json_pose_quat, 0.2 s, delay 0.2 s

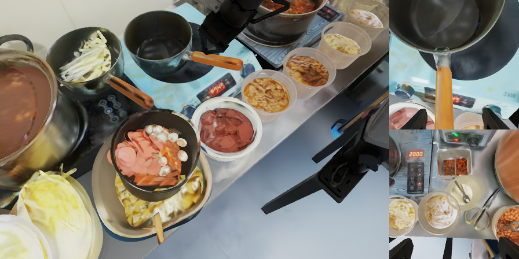R 267 -270 314, 46 2 -89, 2 -100 -1, 92. L 408 356 204, 40 9 -91, 24 -97 1, 61. Camera 111 665 591, 34 -29 -89, -64 -76 0
{"right": {"position": [0.267, -0.270, 0.314], "rotation": [0.008, -0.972, -0.006, -0.236], "gripper": 0.092}, "left": {"position": [0.408, 0.356, 0.204], "rotation": [0.018, -0.971, -0.121, -0.206], "gripper": 0.061}}

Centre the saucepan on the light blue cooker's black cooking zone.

{"left": {"position": [0.412, 0.365, 0.195], "rotation": [0.026, -0.969, -0.133, -0.206], "gripper": 0.060}}
